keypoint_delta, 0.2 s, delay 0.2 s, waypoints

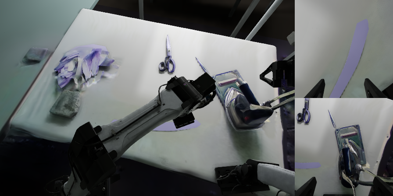R 387 405 243, -6 90 43, 100 3 8, 95. L 118 589 182, 12 99 11, 34 6 -94, 65. Camera 701, 0 92 39, 100 0 0

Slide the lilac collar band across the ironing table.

L538524498475498482502506481
